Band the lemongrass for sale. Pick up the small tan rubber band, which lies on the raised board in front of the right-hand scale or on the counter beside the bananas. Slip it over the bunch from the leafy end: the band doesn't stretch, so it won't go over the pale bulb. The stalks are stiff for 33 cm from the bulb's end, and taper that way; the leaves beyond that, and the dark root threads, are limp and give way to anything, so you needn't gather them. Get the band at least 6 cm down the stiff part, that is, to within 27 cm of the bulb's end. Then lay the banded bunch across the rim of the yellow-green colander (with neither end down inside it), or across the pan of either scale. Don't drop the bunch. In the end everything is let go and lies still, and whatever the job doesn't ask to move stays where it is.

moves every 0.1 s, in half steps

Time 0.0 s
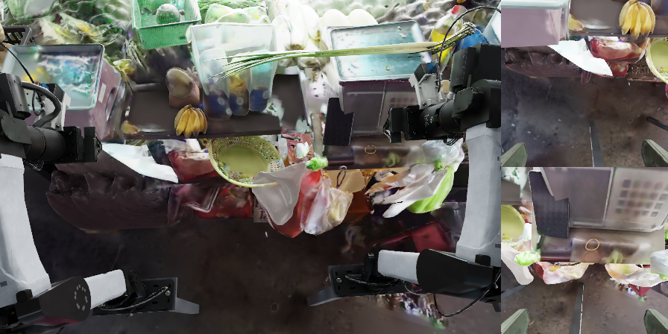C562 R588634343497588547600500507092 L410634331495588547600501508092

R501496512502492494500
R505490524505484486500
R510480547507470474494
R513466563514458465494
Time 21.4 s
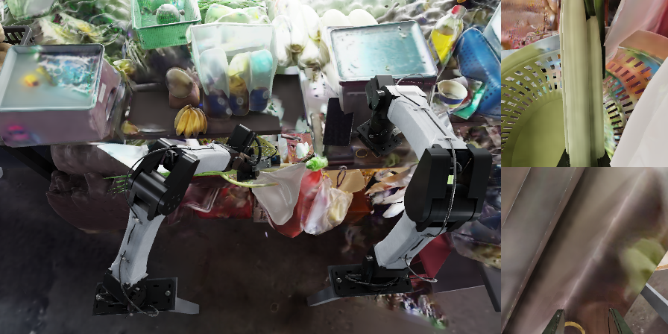C562 R592685359523597507550495413036 L509726365544586524506523403017

R461442510512500503509 L498502496
R457444510514500503500 L500502496
R467446510514500501500
R473446513516500501500 L498502498
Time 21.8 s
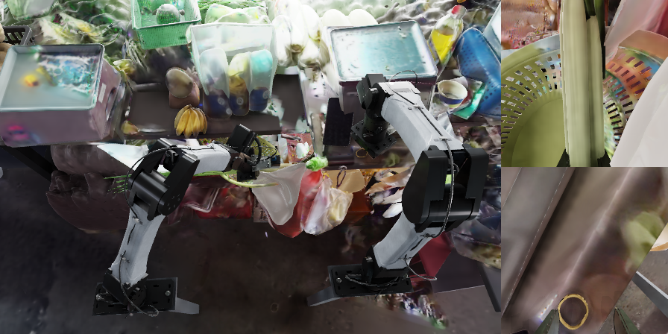C562 R587682357523597505550492414045 L509727365544586524506523403017

R483450517518500501500
R489452517518500501500
R491454518516500501500
R491456516516500501500
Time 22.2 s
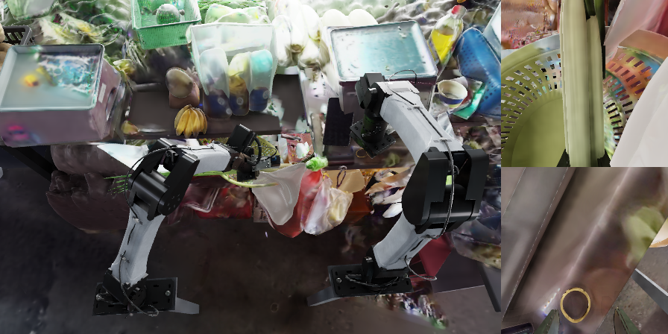C562 R586682357523597505550493414045 L509727365544586524506523403017

R491456518516500501500
R491456518516498501500
R493464514512498501500
R498480506506500500500
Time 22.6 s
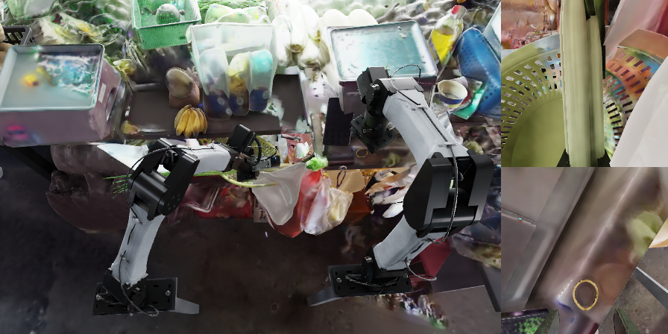C562 R585676359522597512550499414045 L509727365544587524506523403017

R500494502
hold
hold
hold
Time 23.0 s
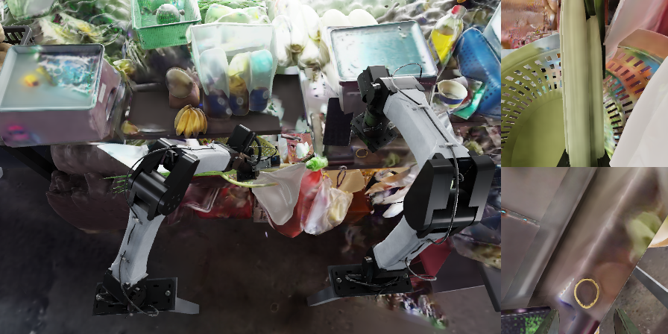C562 R585676359522597512550499413045 L509727365544587524506523403017

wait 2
R498512498
R496522496
R494540492498502500495
R495556488498502500495
R497556484
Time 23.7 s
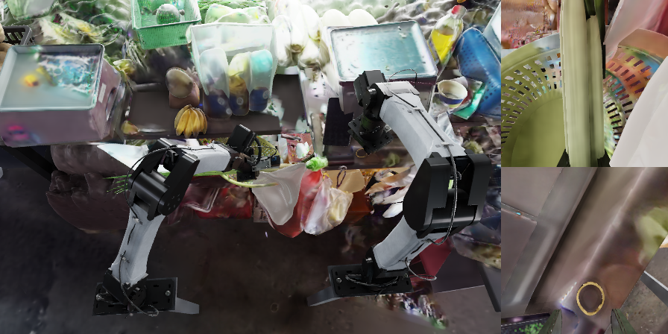C562 R584680360522597513550500413040 L508727365544587524506523403017

R499550484
R501538488
R501530488
R501528486496500500495
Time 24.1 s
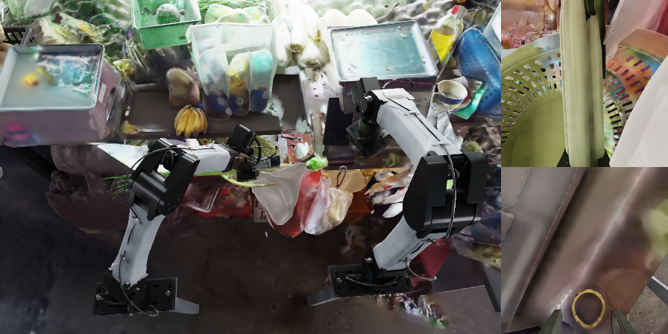C562 R584684359522597513550500413040 L508727365544587524506523403017

R501528484496500500495
R501524484
R501518488
R501514490
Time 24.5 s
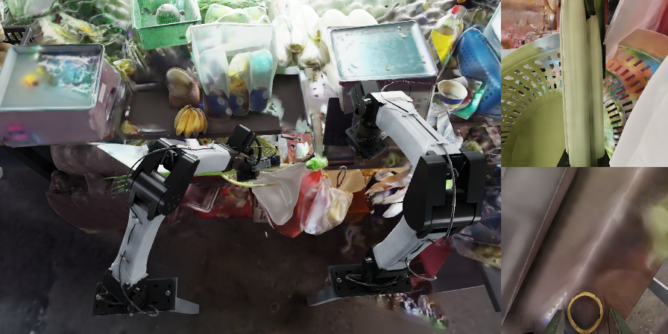C562 R584686358522597512550499413036 L508727365544587524506523403017

R501514490
R502514490
R501514490
R501512490
R501512490
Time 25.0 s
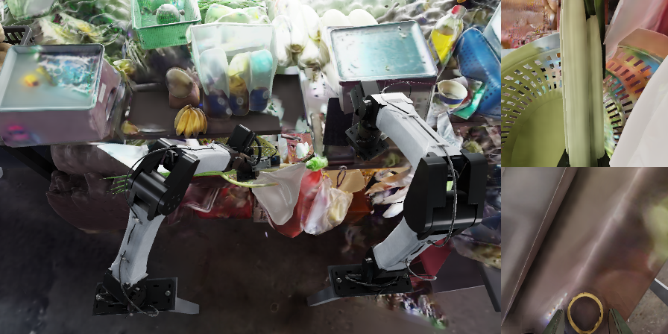C562 R584686358522597513549500413036 L508727365544587524506523403017

R500512492
R500510492
R500510492
R500510492
R500510492
R500510494
R500510494
R500510494
R500510494
R500510494
R500510494
R500510494496500500495
R502512494496500500495
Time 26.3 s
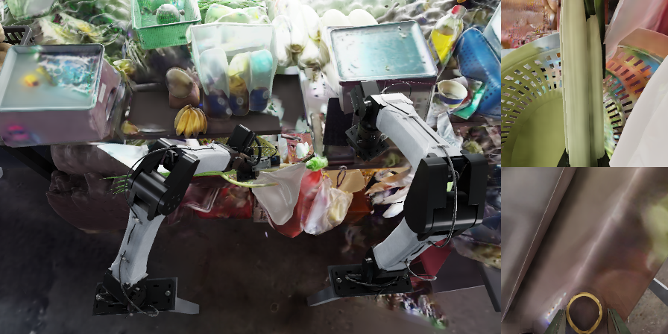C562 R584686358522597513549501413033 L508727365544587524506523403017

R502512494496500500494
R502512496494500500494
R502512496494500500494
R502512498496500500495
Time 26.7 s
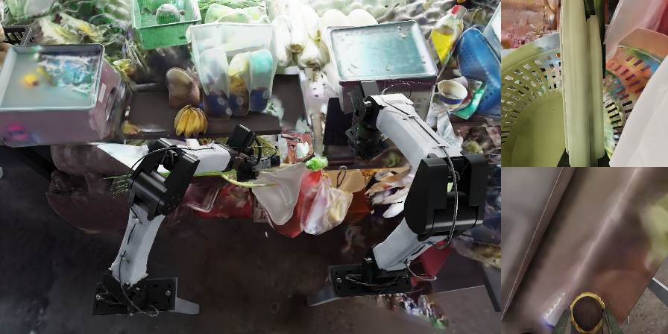C562 R584686358523596514549501413025 L508727365544587524506523403017

R500512500496500502494
R500512498496500502494
R500512496494500500495
R502512496494500500507
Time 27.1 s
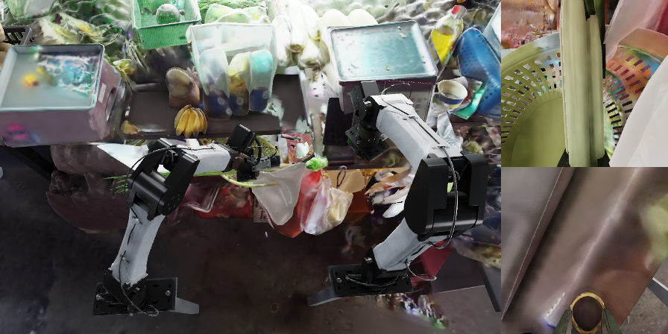C562 R584686358523596514549501413025 L508727365544587524506523403017

R502512498
R500512500
R500512500
R500512500
R502512500
R500512500
R500512498
R500512498
R500512498
R500512498
R500512498
R502512498
R500512498
R500486496 L484482493
R502460496 L467464486498498500490
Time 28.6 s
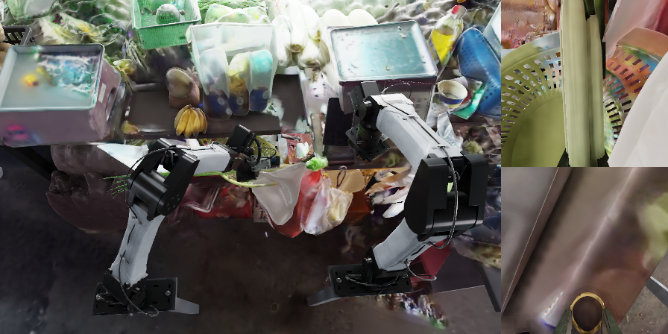C562 R584686356523597510549498413025 L508726364544587524506523403017

R501414486 L448428467492486498490
R500370494510500502500 L432398461488474495490
R470350508530482498500 L446378463483454489490
R439346513542462494500 L473364475485438481490
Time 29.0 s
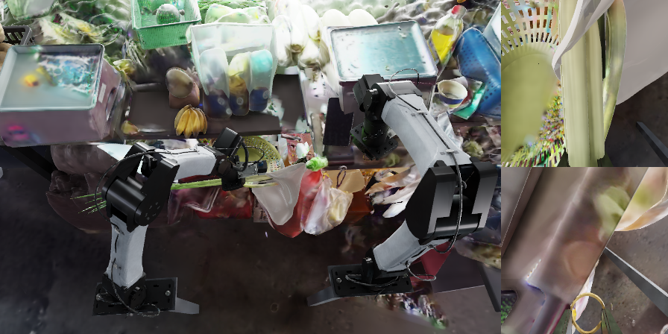C562 R584676350524597503550490414025 L496721353536592516513511402017

R411378522547444486500 L493362476481426477490
R404410531547436482500 L501362480481420475490
R402436533545432478500 L503370488481416475490
R405450523541432474500 L502380492479414475490
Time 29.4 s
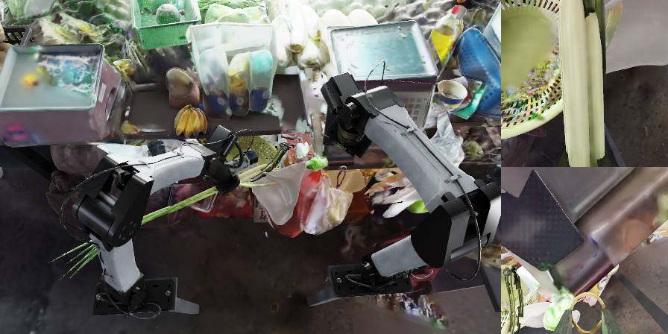C562 R564665353524591533579502439025 L489708343531594513552494415017

R405448511541432472500 L496392502479414477490
R404442505545432474500 L492400510479414477490
R400434493549432476500 L491404522481414475490
R397430483549434476500 L488402535483414475490
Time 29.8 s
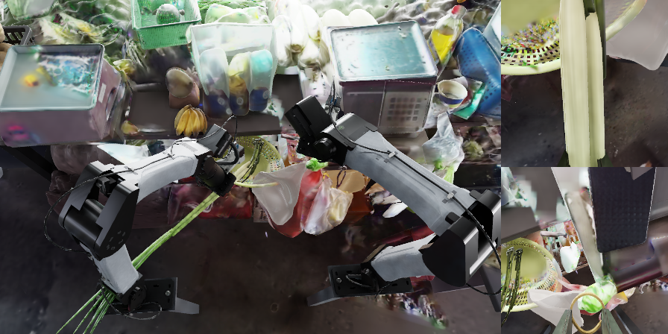C562 R547663352516582556595501470025 L484704337527596506578482440017

R394428467551436479500 L486402547483412473490
R392426457553438479500 L489400554485412471490
R399422437555440483500 L489404558485414471490
R402418425557440485500 L487408557485414471490
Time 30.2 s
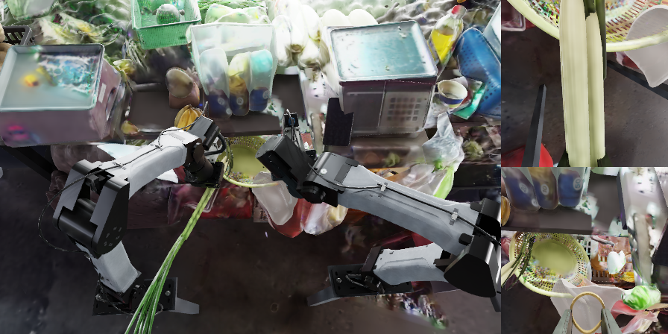C562 R526659344497565576599494509024 L477700338525597500595476481017

R411414407559442489500 L487412561485416471490
R417412396559444491500 L485420561483416473490
R433416393554452493500 L485428559485422475490
R445420395552458495500 L487438557485426477490
